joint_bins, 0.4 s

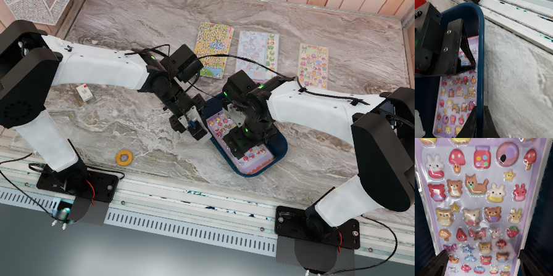R joints 47 90 51 -47 -1 3, 177 -109 26, 3 5 -100, 70 -71 -2, 82. L joints -42 96 53 -27 41 93, 174 -3 61, -26 -66 -71, -66 66 -37, 7. Camera -145 -60 725, 42 8 -91, 18 -98 0

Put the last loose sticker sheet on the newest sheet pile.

128 133 134 127 133 127 242 128 128 128 128 128 128 0
